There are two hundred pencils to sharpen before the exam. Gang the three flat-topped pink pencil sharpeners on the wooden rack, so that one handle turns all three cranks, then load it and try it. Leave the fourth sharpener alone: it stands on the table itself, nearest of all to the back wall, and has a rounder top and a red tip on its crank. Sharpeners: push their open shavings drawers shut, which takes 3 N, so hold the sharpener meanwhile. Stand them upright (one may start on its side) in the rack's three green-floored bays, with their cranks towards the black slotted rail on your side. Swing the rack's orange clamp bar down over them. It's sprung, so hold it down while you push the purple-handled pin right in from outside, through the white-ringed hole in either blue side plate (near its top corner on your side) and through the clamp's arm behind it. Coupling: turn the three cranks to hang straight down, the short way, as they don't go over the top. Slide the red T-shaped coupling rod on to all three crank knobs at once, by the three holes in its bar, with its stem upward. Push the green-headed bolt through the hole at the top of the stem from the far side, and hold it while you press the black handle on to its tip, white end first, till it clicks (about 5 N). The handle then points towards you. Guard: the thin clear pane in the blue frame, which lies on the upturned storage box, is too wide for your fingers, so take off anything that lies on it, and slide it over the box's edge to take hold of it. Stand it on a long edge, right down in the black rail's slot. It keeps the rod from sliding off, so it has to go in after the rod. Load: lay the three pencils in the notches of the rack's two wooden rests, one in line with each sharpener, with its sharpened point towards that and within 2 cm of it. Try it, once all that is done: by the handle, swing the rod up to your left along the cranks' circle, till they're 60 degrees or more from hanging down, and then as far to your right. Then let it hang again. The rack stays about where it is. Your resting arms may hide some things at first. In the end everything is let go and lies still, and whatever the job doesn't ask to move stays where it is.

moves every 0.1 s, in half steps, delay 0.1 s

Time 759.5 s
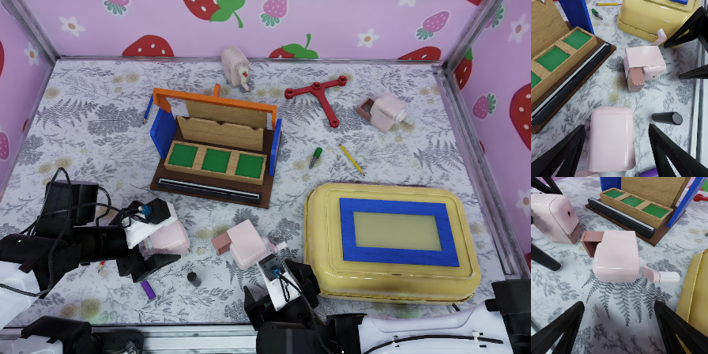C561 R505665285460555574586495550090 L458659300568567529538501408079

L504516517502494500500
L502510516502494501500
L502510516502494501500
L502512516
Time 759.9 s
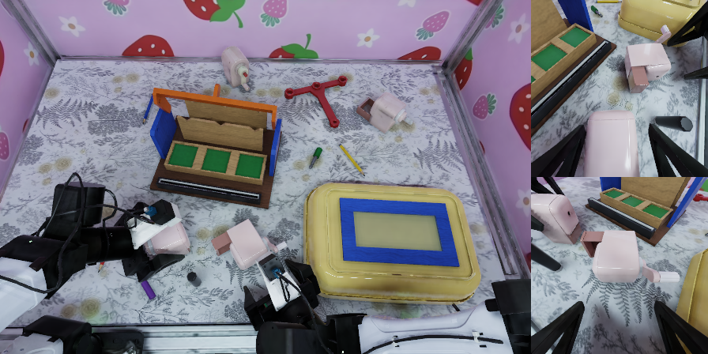C561 R505665285460555574586495550090 L459661301568567530539501408079

L501512512
L499508511
L497502511
L498502509
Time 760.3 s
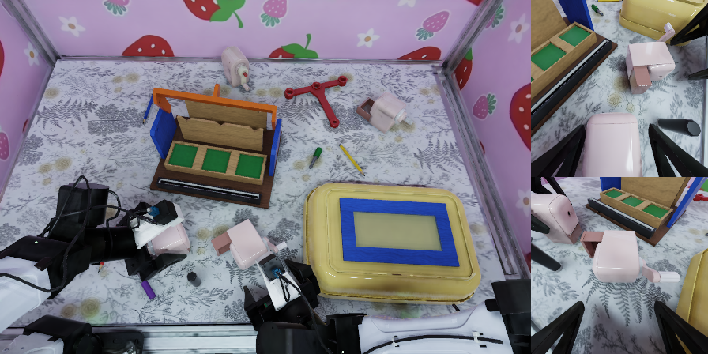C561 R505665285460555574586495550090 L459663301568567530539502408079

L498502509
L498502507
L497502505
hold
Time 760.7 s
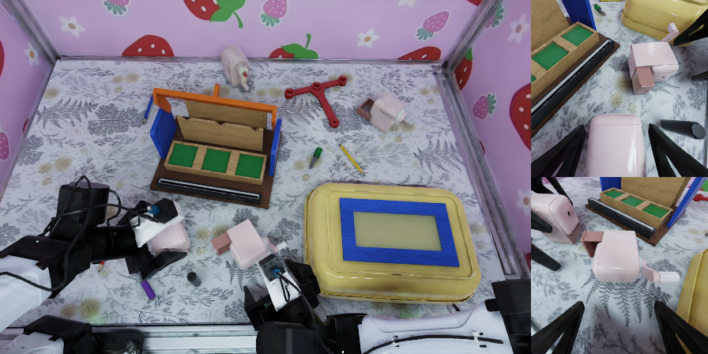C561 R505665285460555574586495550090 L459663302567567531541502409079

L499500502500500500460
L500500500500500500460
L500500500500500500460
L500500500500500500460
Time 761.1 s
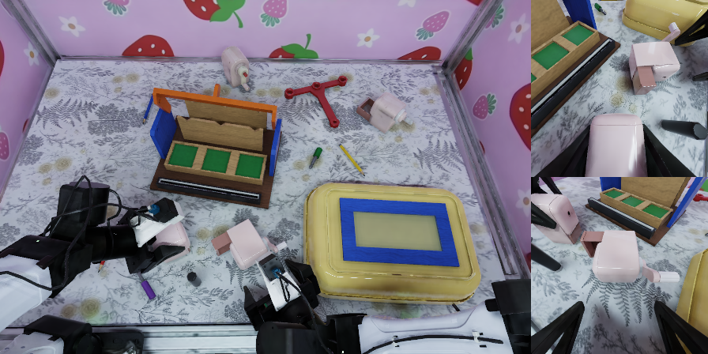C561 R505665285460555574586495550090 L459663302567567531541502409055

L500500500500500500460
L500500500500500500460
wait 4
L500484500
L499468502
L497452513502492500490
